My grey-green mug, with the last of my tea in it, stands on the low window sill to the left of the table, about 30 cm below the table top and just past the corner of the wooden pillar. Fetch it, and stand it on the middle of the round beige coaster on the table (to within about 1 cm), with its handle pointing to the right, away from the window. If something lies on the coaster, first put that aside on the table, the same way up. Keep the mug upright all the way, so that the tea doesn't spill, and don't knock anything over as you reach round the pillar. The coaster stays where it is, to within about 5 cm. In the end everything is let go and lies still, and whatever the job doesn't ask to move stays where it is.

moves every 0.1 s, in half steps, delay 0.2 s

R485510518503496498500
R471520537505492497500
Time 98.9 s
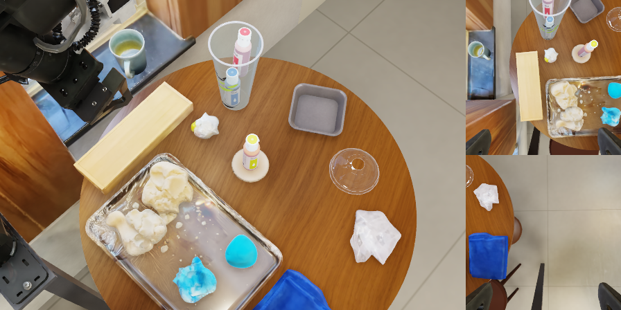C566 R566642236531589534570502429094 L456639341533588533570501429094

R447532567510486494495
R434530587519484489495
R431528598524486485493
R437526604527488483500
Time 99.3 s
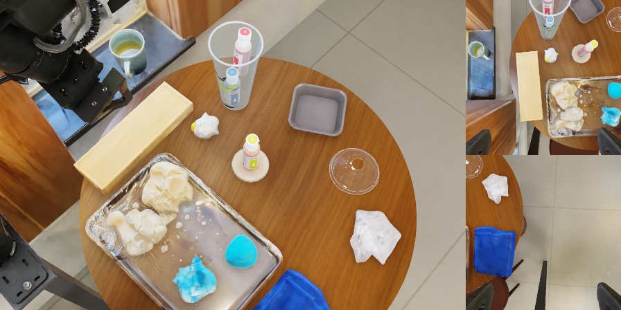C566 R559649243525590536576504436091 L456639341533588533570501429094

R443526610529490482494
R443526614530492484500
R444522616532494483495
R443520619533494485500
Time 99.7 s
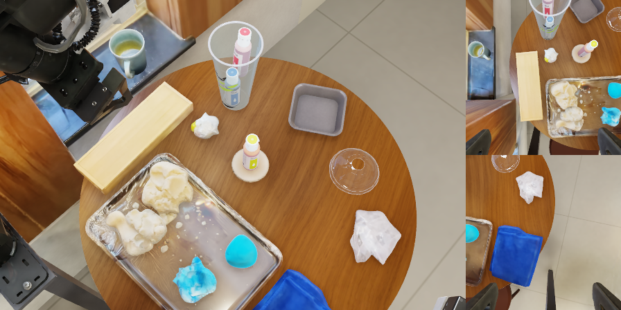C566 R544659258522587545586505448083 L456639341533588533570501429094

R444520620534492486495
R443526626532492487500
R440532628530490489494
R436532630530490489500
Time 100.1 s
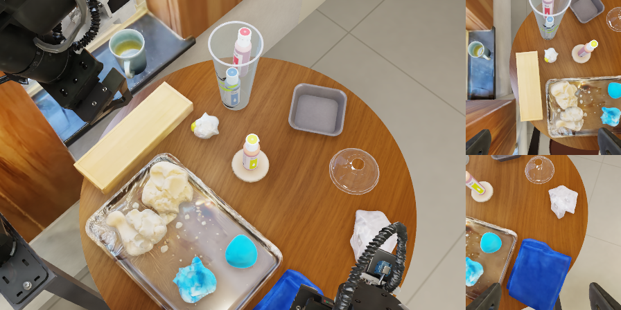C566 R531666274520581555591505459078 L456639341533588533570501429094

R435528628533490489494
R433526629533488489500
R432526628534488491495
R432526630534486491500
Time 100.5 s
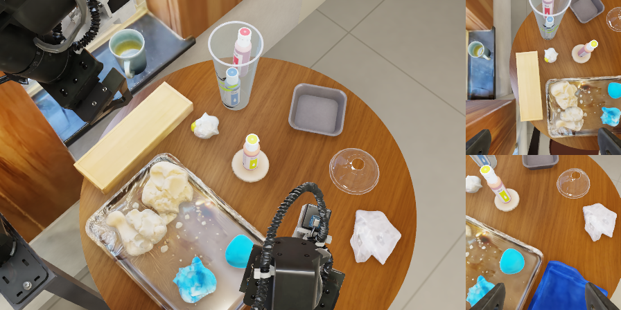C566 R518676291516576563595504470070 L456639341533588533570501429094

R442528629534486491500
R455526630534484491500
R473512622534486491500
R484494617534486491500
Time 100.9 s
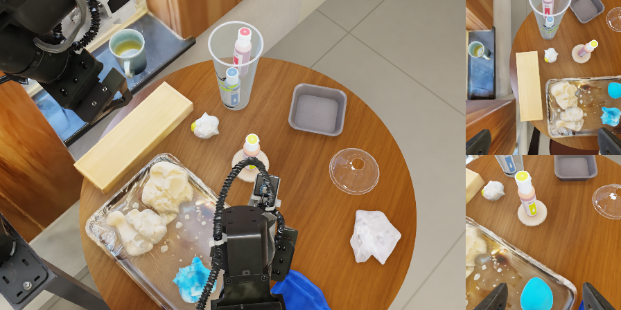C566 R506690309511570570598503481067 L456639341533588533570501429094

R487474599534486494500
R492468582530488496500
R493466558524490497500
R491466543521494499500
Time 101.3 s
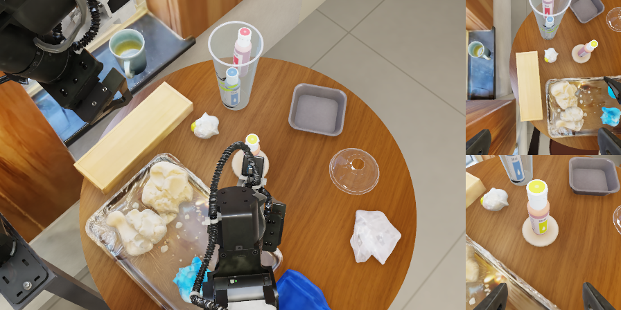C566 R505695320511565575599500486067 L456639341533588533570501429094

R495468534516496500500
R495470531514496501500
R496474528512496500500
R495474526512496500500
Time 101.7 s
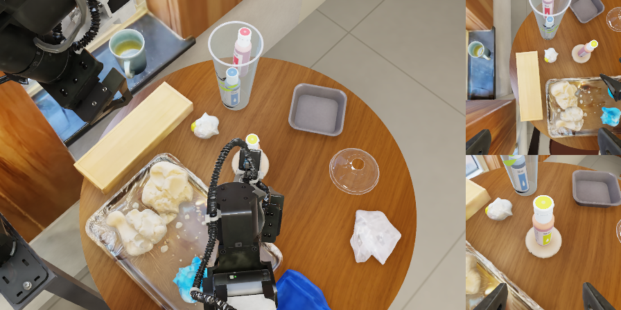C566 R505694323510562578599500488067 L456639341533588533570501429094

R496478521510498501500
R498486513507498500500
R500496507
hold
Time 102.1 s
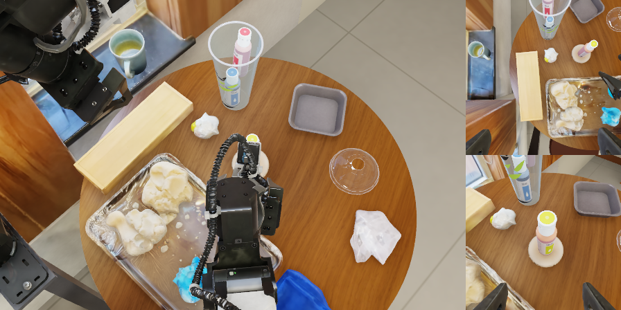C566 R504692326509558581599500489067 L456639341533588533570501429094

hold
hold
hold
hold
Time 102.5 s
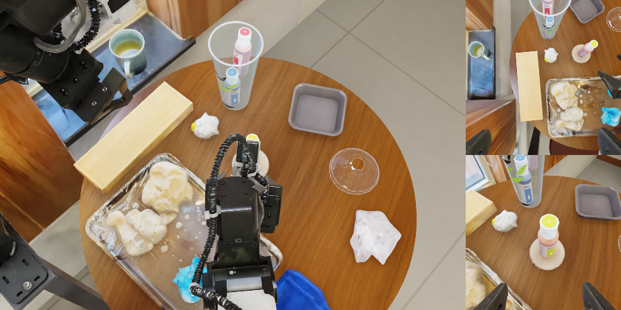C566 R504691326508558581599500490067 L456639341533588533570501429094

R505510516
R510522532
R512536547
R514544550
R506532534
R504522533
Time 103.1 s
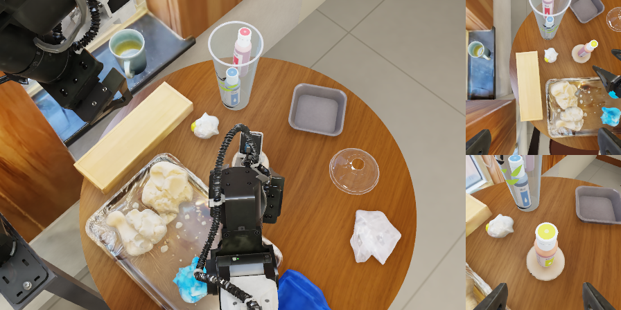C566 R506696333509558581599500489067 L456639341533588533570501429094

R503516531
R502512529
R503518524
R503520520
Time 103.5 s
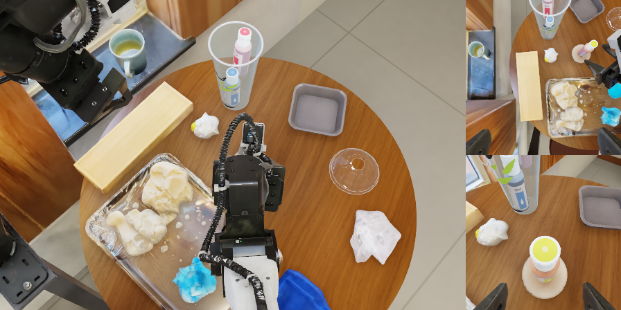C566 R506699338509557581599500489067 L456639341533588533570501429094

R503518520
R502518515
R502516511
R500514512
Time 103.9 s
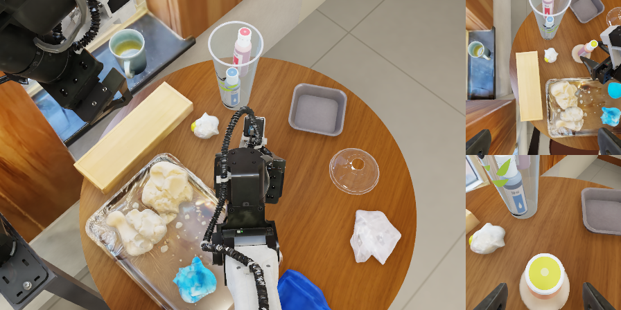C566 R507702342509557581599500489067 L456639341533588533570501429094

R501514513
R501514513
R501514506
R501512502
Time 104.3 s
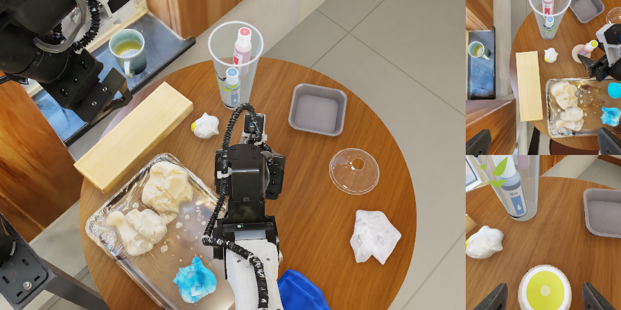C566 R507703344509557582599500489067 L456639341533588533570501429094

R502508499
R500506500
R499508498
R499508498
R501508497
R501506497
R499504498
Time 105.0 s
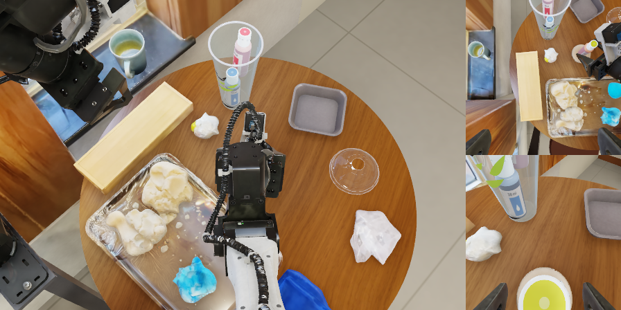C566 R507704345509557582599500489067 L456639341533588533570501429094

hold
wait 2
R502502499498500501460
R499502498498500501460
R499502498498500501468
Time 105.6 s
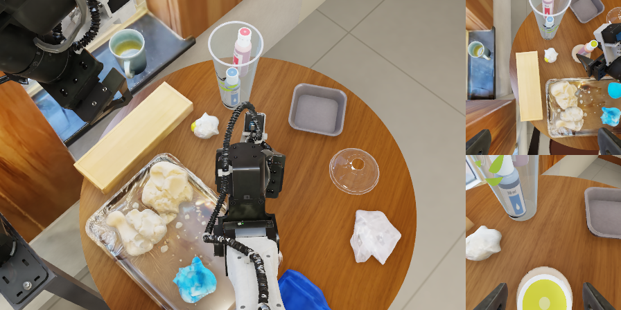C566 R507704345509557581599500489057 L456639341533588533570501429094

R502502499498500501487
R502502499498500501492
R502502499498500501493
R502502499500500500493
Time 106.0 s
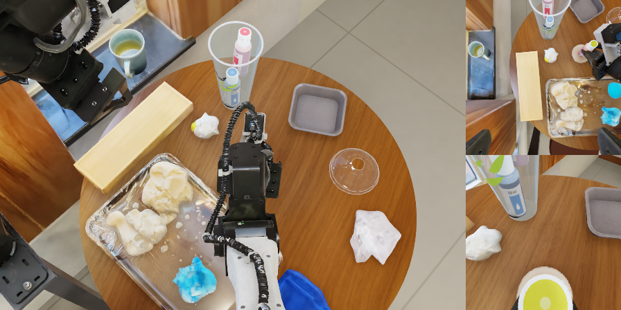C566 R507704345508557581599501490023 L456639341533588533570501429094

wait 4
R501480497
R501460497
R512438500
R522416501500502500490
R548414506502506499490
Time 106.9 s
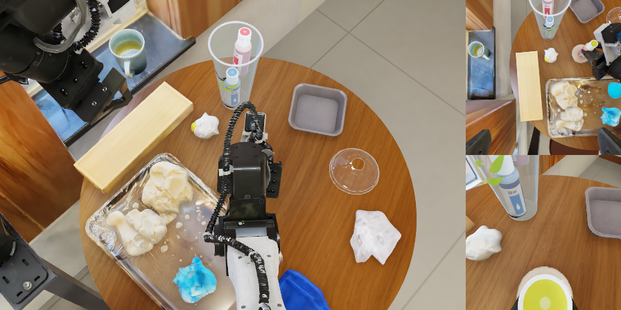C566 R507704345508558581599501490023 L456639341533588533570501429094

R568418512504508500490
R570424511506506499490
R574432514506506499490
R571446513506504499490
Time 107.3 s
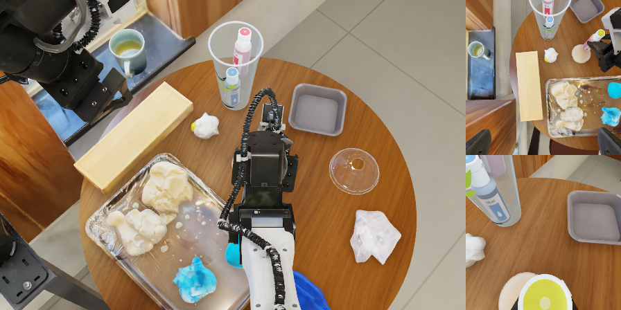C566 R516701346511560579599501485023 L456639341533588533570501429094

R559456513503502498490
R558478514502504499490
R555498513499504498490
R533512508
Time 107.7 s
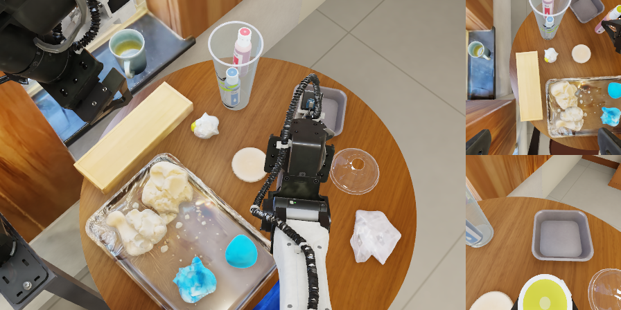C566 R529694349516557581598501480023 L456639341533588533570501429094

R520532502
R508534502
R502524503
R500520504
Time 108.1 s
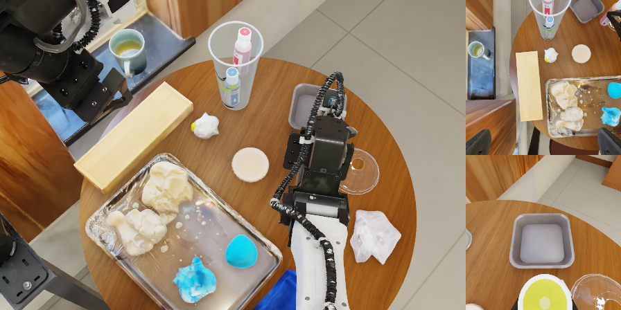C566 R537697350518558579597501477023 L456639341533588533570501429094

R500512507
R498510508506498499490
R497512507506498499490
R496512505
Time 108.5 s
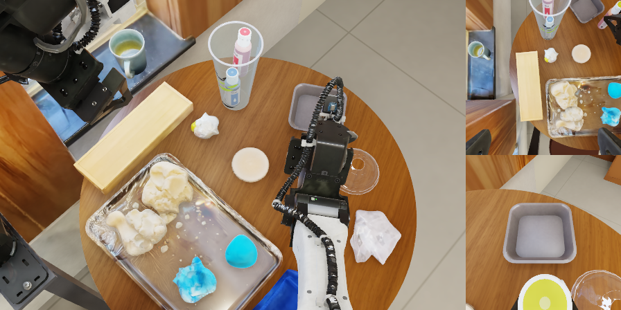C566 R537702350517560578598501478023 L456639341533588533570501429094

R495514503
R497516502
R496520500
R495518499
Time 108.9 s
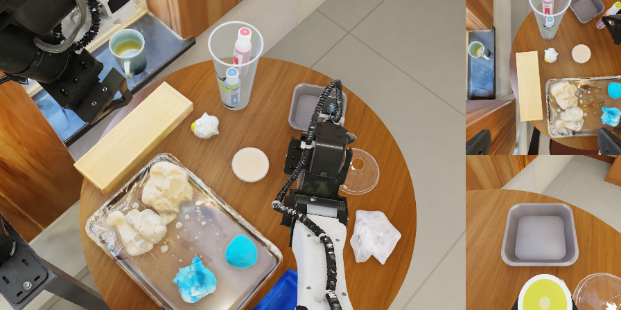C566 R537704351517559579598501478023 L456639341533588533570501429094

R495514496
R495508496
R495504496
R496504498
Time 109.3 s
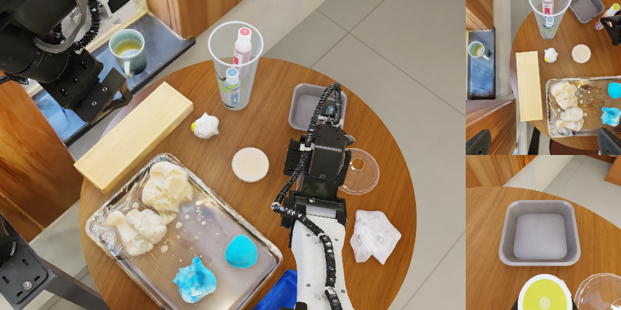C566 R537705351517559579598501478023 L456639341533588533570501429094

R496504498
R496502498
R496502498
R496502498
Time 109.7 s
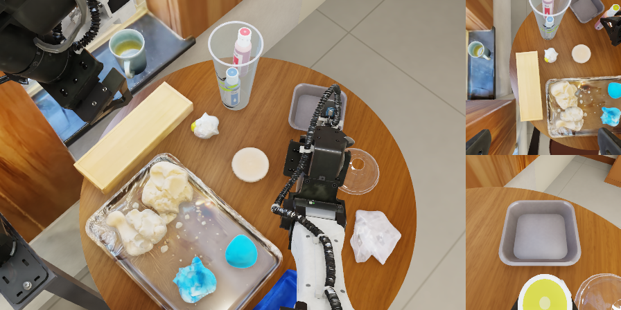C566 R537706351517558580598501478023 L456639341533588533570501429094

R495502496
R495502496
R498502497
R497504495
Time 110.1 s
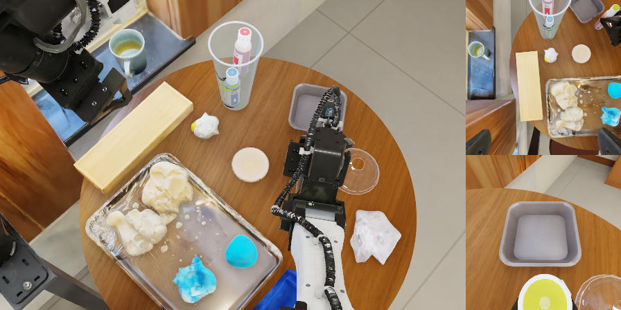C566 R537706351517557580598501478023 L456639341533588533570501429094

R498504497
R498504497497500499540
R496504498497500499540
R496502498498500501526
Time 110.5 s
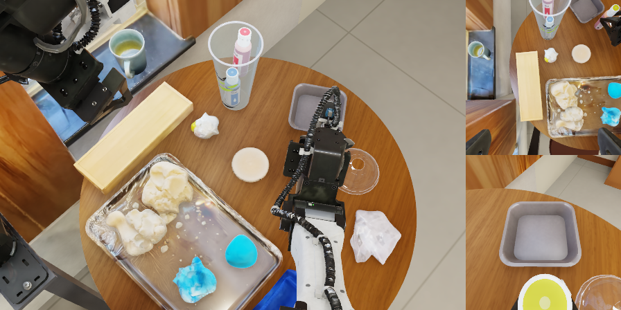C566 R537706351517557580598501478030 L456639341533588533570501429094

hold
hold
hold
R500496500
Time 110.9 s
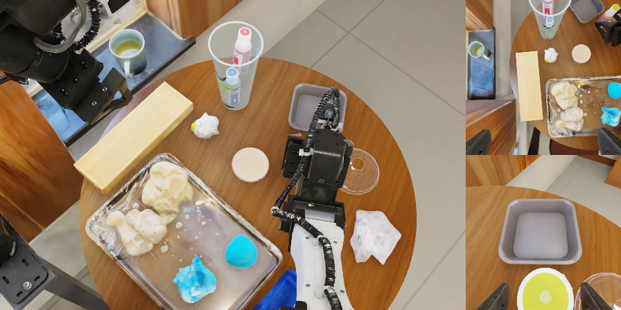C566 R537707351517558580598500479063 L456639341533588533570501429094

R501496502
R501494502
R501494502
R501494502
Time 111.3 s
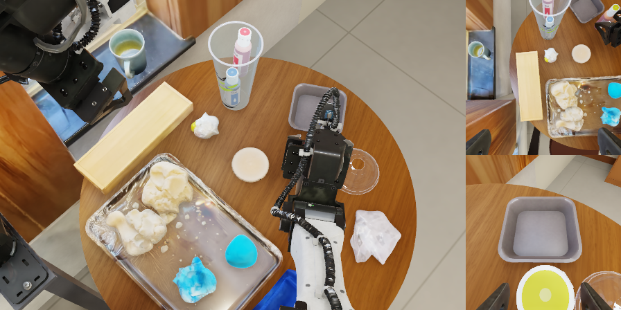C566 R537707350517558579598500479063 L456639341533588533570501429094

R501494502
R499494503
R499494503
R501494502
R501494502
R501494502
R499494503
R501494502
R499494503
R501494502
R497474488 L498514520502494499500
R493454474 L494526541505488497500
R490424452 L493548577509480495494
R486396438 L491554604515472491494
R489380432 L494552621522470487493
R489384427 L498546628526470484495
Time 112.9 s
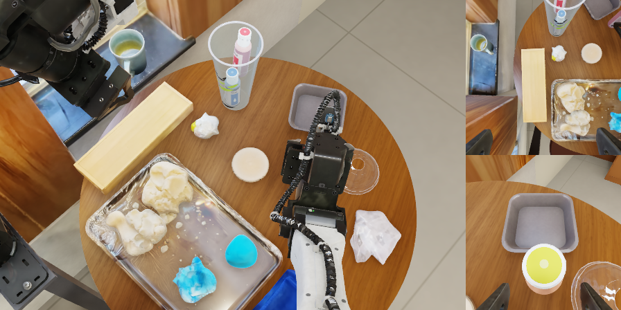C566 R536700345517559579598500479063 L454649349527590535577502436089

R501410413496502500500 L499542634529470482493
R509436399490506503500 L499544641530468484500
R528462380486510504500 L501554644529468487494
R548476368483514506500 L500560647528468488500
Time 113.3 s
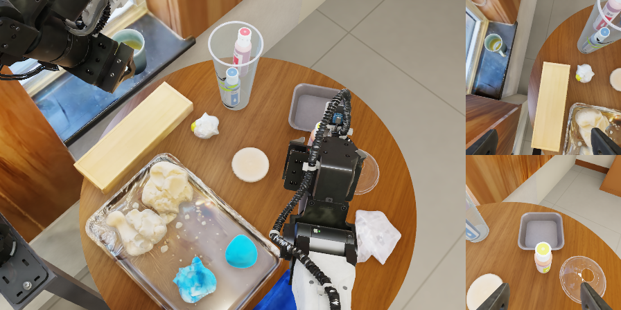C566 R535682335517556581598501479063 L451659364524587544586502448081

R561484362481516504500 L498558646528466488494
R563486361483516506500 L494552649529464487500
R556490361481514504500 L493554647529462487494
R551492361481514504500 L488558643529460487500
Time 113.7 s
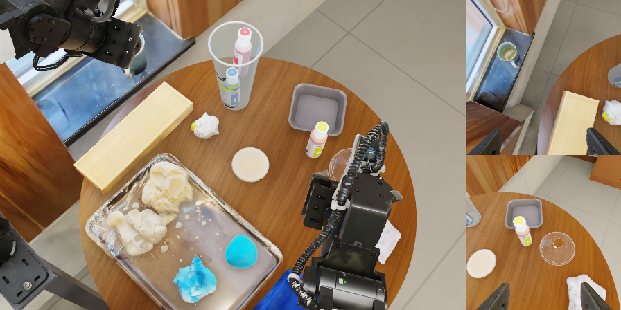C566 R542675316523560577596501471063 L450672383518583553593504462074

R547494369481512504500 L484568636529458487493
R543498374481510504500 L480574629529456487495
R534504390481506504500 L477582619530458489495
R525510403481502504500 L473586614529458490500
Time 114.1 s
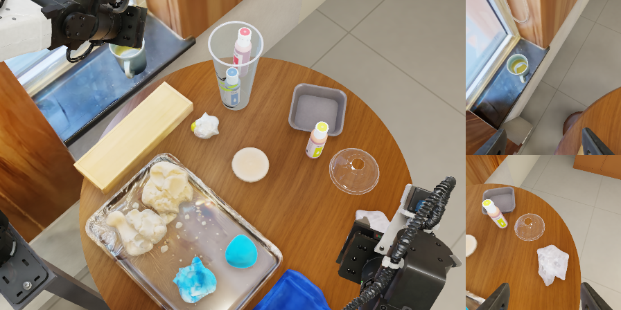C566 R553669296529564571592502460063 L449686401510578562598504479065

R513514429483500503500 L471592602527462491500
R505518443484498505500 L468596594525466492500
R497520464488496503500 L466598584524470493500
R494518475490496503500 L466602575524470493500
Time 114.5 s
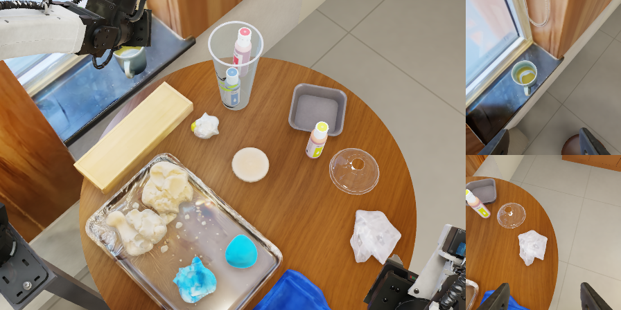C566 R559667283532567566590501455063 L446705415500574568600504495062

R492514484494496501500 L467604565522472494500
R494512487496496500500 L469604561523472495500
R495510489 L470600563525472494500
R495510489 L470596567526472493500
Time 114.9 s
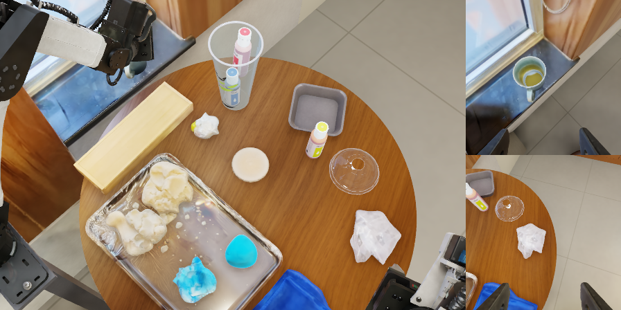C566 R559668281531570565590502456063 L442727421492572569600504506062

R497508490 L469590565526472493500
R499504494 L468588559525472494500
R500502496 L470572551523474495500
L471560545521478496500
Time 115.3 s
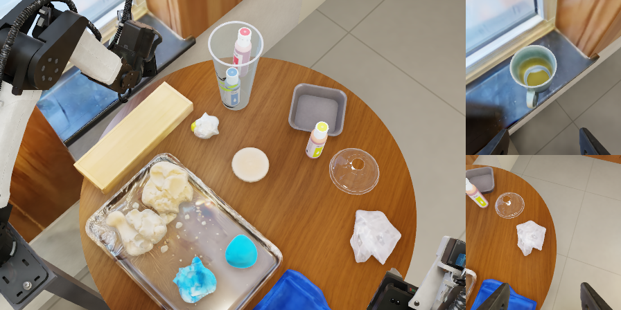C566 R558669279530571564590501457063 L438748427486570570599504516062

L474538539519480496500
L476524533517482497500
L481510526515486498500
L484502519512490497500
